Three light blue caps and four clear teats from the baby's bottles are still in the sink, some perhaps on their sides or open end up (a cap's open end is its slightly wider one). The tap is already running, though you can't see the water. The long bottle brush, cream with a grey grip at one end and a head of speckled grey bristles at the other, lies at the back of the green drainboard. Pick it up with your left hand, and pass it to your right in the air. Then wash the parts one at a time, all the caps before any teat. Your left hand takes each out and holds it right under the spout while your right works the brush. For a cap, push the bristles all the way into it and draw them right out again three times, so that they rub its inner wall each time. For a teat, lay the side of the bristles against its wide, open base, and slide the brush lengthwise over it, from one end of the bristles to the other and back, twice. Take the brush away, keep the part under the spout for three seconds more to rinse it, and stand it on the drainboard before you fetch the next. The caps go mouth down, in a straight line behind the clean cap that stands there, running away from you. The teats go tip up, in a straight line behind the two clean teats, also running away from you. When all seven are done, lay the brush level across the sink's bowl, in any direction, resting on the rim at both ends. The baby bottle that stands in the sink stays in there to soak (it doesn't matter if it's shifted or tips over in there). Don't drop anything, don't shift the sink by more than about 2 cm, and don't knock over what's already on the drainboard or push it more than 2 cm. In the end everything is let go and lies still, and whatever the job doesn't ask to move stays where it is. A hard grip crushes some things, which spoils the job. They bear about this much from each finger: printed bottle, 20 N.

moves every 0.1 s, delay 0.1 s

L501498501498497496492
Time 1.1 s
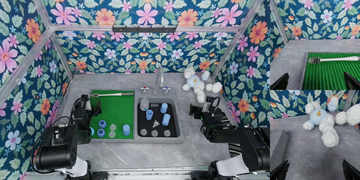C551 R604695374507538592599507489096 L439685376497519598600501503097

L502496502496494491492
L503493505494489485487
L505488509494486482491
L505490511492484480487
L505497510490482478491
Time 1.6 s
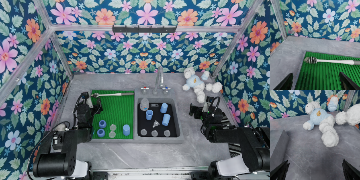C551 R604695374507538592599507489096 L444682379491526596598484513075

L506502509488481478488
L507504508488480478492
L508505508488480478488
L508508508488480478491
L510513507487480478487
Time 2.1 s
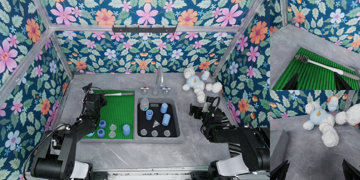C551 R604695374507538592599507489096 L450681383484539591588463531058

L511515506486480478491
L513515505487480478488
L514514505487480479492
L515516504487480479489
L516516504487481479493
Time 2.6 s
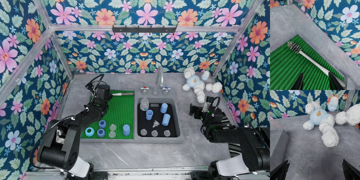C551 R604695374507538592599507489096 L458684388481556580567447553040

L516517503487481480500
L516517503487481480500
L517517503487481480500
L518517503487481480500
L519517503487482479500
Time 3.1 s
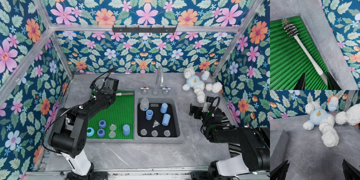C551 R604695374507538592599507489096 L466688393482570569539441571036

L519517502487484480500
L513515498489488485500
L511514497489489486500
L510513497490490488500
L510511500491490488500
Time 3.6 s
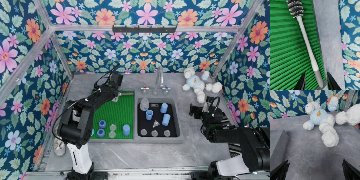C551 R604695374507538592599507489096 L472692395488580558513443581036

L508510499492492490500
L505510498492492491500
L504510499492492490500
L504511501492492489500
L503511500492492490500
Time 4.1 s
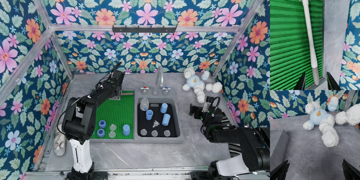C551 R604695374507538592599507489096 L476694396494584554501446584036

L500509499493494493500
L497507498494495497500
L496505497495497499500
L496504498496498500500
L496504498496498500500
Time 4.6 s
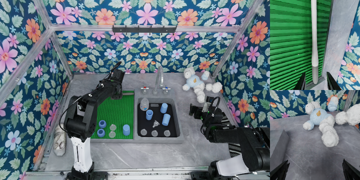C551 R604695374507538592599507489096 L477695397497586551494449586036

L495504499497498500500
L496504499497498500500
L497503498
L499501499
hold
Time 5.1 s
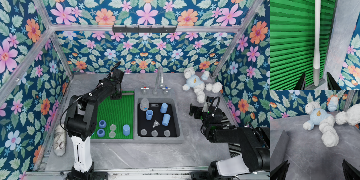C551 R604695374507538592599507489096 L475696396496588548493452588036

hold
hold
hold
L501508506501501501500
L502515511
L502519514
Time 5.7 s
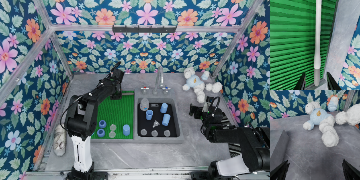C551 R604695374507538592599507489096 L476698397496588547493453588036

L502512512
L501506512503500501500
L500502513504500501500
L500503513504500501500
L499506511503500501500
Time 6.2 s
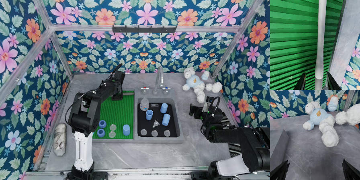C551 R604695374507538592599507489096 L476704400496588546493453588036

L498507509503500501500
L498506510503501501500
L498505510503501501500
L498505508
L498505506
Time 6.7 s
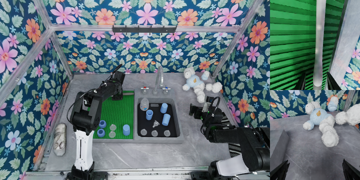C551 R604695374507538592599507489096 L476705402496588548492452587036

L499505503
L499505502
L499505502
L498505501
L498505500
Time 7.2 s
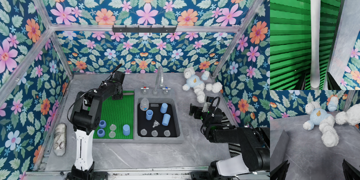C551 R604695374507538592599507489096 L476705403496587549493451587036

L498505499
L498505498
L498505498
L498505497
L498505497
L498505497
L498505497
L498505497498499501492
L498505497499499501492
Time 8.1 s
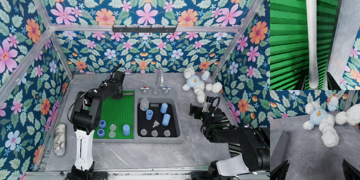C551 R604695374507538592599507489096 L476706404496587550494450586031

L498504497499499501484
L499503497499499500484
L500502498499500500485
L500500498499500500488
L500500498499500500493
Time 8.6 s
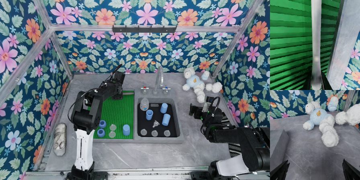C551 R604695374507538592599507489096 L476706404495587549494450587017

L500500498499500500493
R491496496500499500492 L501491497499505500493
R481491492499499500492 L503482496498510500490
R469487488497497501488 L506473494498516501490
R465484486496496501492 L510464491497521501490
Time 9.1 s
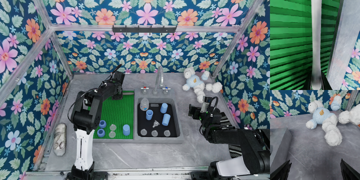C551 R597693373503538592600507493086 L476706403497588548497452588016

R470489487495497501495 L512459490498522501490
R470492487493498501491 L516452488500524500490
R468491488494499501492 L519445489502524499490
R470488489495500500495 L521441492505523497490
R471486489496501500491 L524439495507523496490
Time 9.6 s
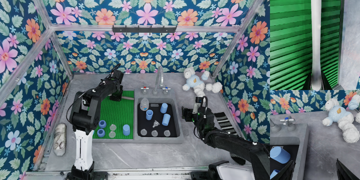C551 R581689367494544590600508503074 L477704396503593536520464591017

R471485489496501500492 L527439493508524496490
R474485490497501500495 L526443493508522496490
R473484489498502500492 L528446491508523495490
R472483488498502500492 L531449489508524495490
R472483488498502500495 L530450489509523495490
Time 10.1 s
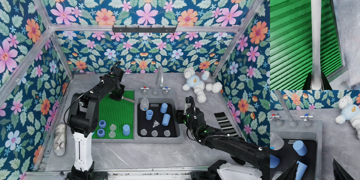C551 R567686361489549586599507509059 L482698391511594531540467586017

R472481489499502500491 L531452488509523495490
R472482489499502499492 L531453486509523495490
R472485489498502499495 L529456485508522495490
R471487488498502498500 L530459483507523495490
R471487487498502498500 L530462480507523495490
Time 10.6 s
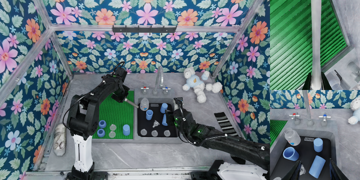C551 R551680356485551585599507514051 L489695384519595525559469575017

R472487488498502498500 L529464480507522494490
R472487488499501498500 L529463478507523494490
R471487488499501498500 L529463477506523494490
R472488488499501498500 L529464478506522494490
R470487487499500497500 L529463476506523494490
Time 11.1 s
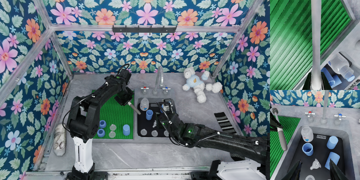C551 R536677349481554582598505520051 L496694376524596517575471559017

R471488488500500497500 L529462476506522494490
R473489488500500497500 L527461478506521494490
R483492493 L523461484507516494490
R487494496501501498500 L520460489507514493490
R489494497501501498500 L519458492508513492490
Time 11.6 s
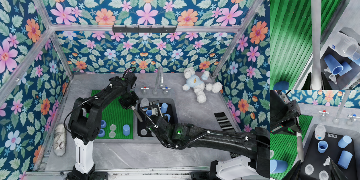C551 R525674345478556580597503524051 L502693368526596508585474545017

R486494497 L519456494509512492490
R486494498502500499500 L520457495509511492490
R489494499 L519457496509510492490
R492494500502501499500 L518458497509509491490
R491492500 L517459498509508491490
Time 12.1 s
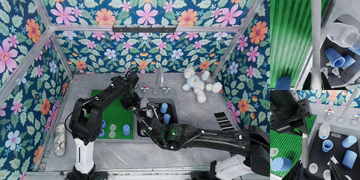C551 R520675343477556579596501527051 L504691365526596505589474537017

R491491500502501500500 L517460497508508492490
R492493499 L518459497508508492490
R494494500502501499500 L517460499509507491490
R497494501 L515464500508506491490
R499494502 L513465501508505492490
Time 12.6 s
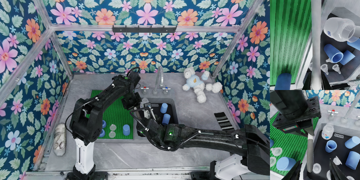C551 R516675342476556579596501528051 L506690363527596503591473532017

R500493502 L513466501508504492490
R500493502 L513465502508503492490
R500493502 L513465502509503492490
R500494502 L512468502508503492490
R500497501 L508475502506502494490
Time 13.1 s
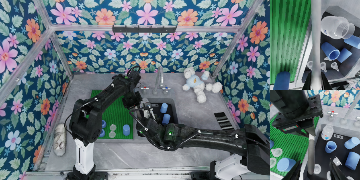C551 R516673343477555580596501527051 L508684363531595506590469529017

L504487502503501497490
hold
L499506499
L499506499
L499506499
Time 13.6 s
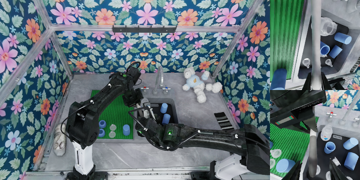C551 R516673343478555581596500526051 L509680364534594509590465527017

L499506499
L499506499
L499505499
L499505499
L499505499
L499505499
L500504500
L500503500
L500503500
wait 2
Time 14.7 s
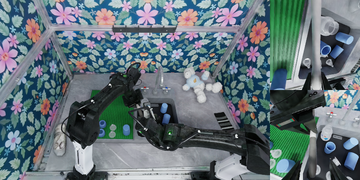C551 R516673343478555581596500526051 L509681363534594508590465527017

hold
R496506506500498501500
R493510511500497502500
R491514515500496502500
R494514512500496500500
R497516509500496499500
R498515507500497498500
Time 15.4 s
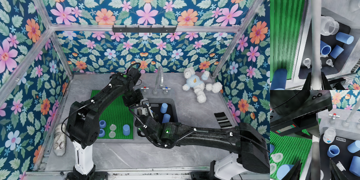C551 R513675346475553581596503528051 L509681363534594508590465527017

R499516507499497498500
R500516508499498498500
R500516507499498498500
R500516507
R501516506499498498500
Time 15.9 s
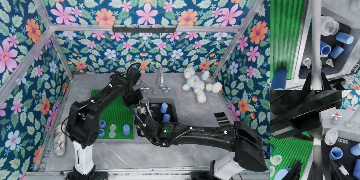C551 R512677349474553581596504528051 L509681363534594508590465527017

R502514505499498498500
R503512503499498498500
R503510501499498498500
R503511500499498497500
R504511500499498497500
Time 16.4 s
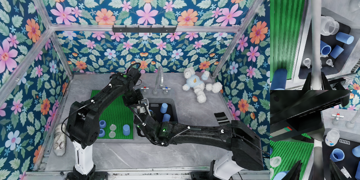C551 R511678350474553581596504529051 L509681363534594508590465527017

R504511500498498497500
R504509501499499497500
R502505501
R501503500
hold
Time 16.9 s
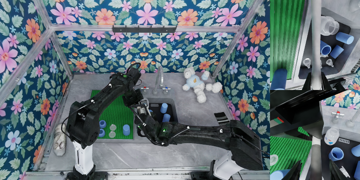C551 R513681350474554580595501530051 L509681363534594508590465527017

hold
R500499500500500501460
R500500500500500501460
R500500500500500500468
R500499500500500500482
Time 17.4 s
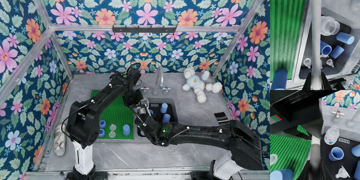C551 R513681350474554580595501530019 L509681363533594508590466527017

R500499500500500500482
R499499500500500500482
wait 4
L500499501501500499524
L500499501501500499524
L500499501500500499517
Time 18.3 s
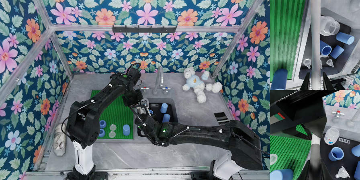C551 R513682350474554580595501530019 L509681364533594509590466527038

R500498500
R499497500 L499498499
R499497500 L499498499
R499497501 L497493499
R500497501 L495487498
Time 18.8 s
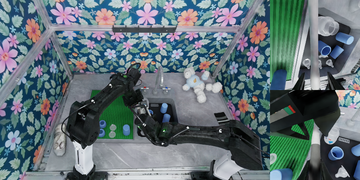C551 R513682350474555580595501530019 L509681363534594508590465527039

R499497501 L492478497
R499497500 L490469498
R514494498 L490474499
R529492495499500499490 L492482498
R542488491498498496490 L494490496
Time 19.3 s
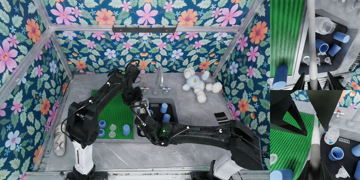C551 R514681350474555579595501530019 L508676363534594508590465528039

R549484489497497493490 L495490497
R548486487496496491490 L496489499
R535496487495496491490 L497489500
R536503485494495489490 L496485502505502501500
R540505483494494488490 L495482504507503503500
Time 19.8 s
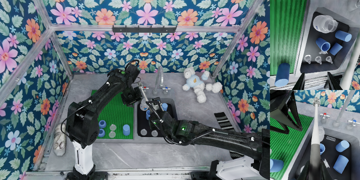C551 R529672347475558578595498532019 L507675362533594507590466527039

R548501482494494488490 L494482505508504506500
R537499485495495491490 L494488504506504506500
R536500485496495491490 L498496505507505508500
R538505484495494490490 L501503508508507509500
R546504483495494489490 L505505511510508511500
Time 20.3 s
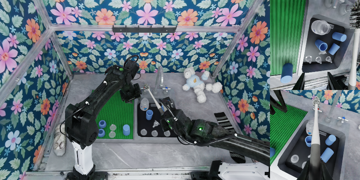C551 R543669343477563574593491537019 L505669364530594513593468520039

R537503486496495492490 L506506511509507509500
R536505487497494492490 L512514513510507509505
R538509488497494491490 L517523516510508509505
R545509488497494490490 L524528518512509510500
R533506489498494492490 L520530516508507509500
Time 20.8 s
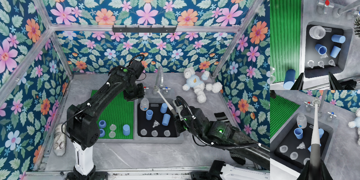C551 R559666341480565573591485539019 L510669367526594523596473505043

R530506490498494494490 L524534515509506509505
R531509491497494495490 L529536516510506509505
R539509492497496496490 L536539515512508509500
R527507492497495497490 L530534513510506508500
R519507492497493498490 L529534513510506507505
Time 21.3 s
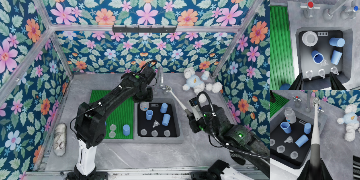C551 R576663340484565574591481536019 L521677369522593530598480492047

R516509493497492498490 L531532514511505507505
R522508495497493498490 L538535514513506507500
R515508495497493499490 L532533510510505507500
R512506494498492499490 L534531511511506506500
R512504494499491500490 L534528514512505506500
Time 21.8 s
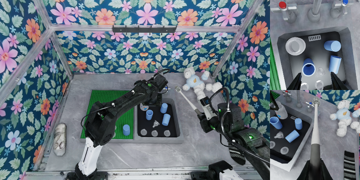C551 R585664340485567572591480538019 L533685370520590538597486481051

R517503495499493500490 L541528515514506506500
R510501496500493501490 L534524513512505505500
R510499496500491501490 L537522513514507506500
R515496497501491501490 L538521516516507506500
R517494498502492501490 L534519518515506505500
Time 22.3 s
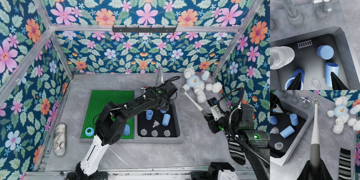C551 R597664339487568572591480536019 L545692373519586547596495471051

R514494499502490501490 L522519513511503505500
R510495498501489501490 L511514509507501504500
R510495498501490502490 L506508509506499502500
R503495498502490502490 L506506508505499501500
R499496498502490502490 L505509507504499501500
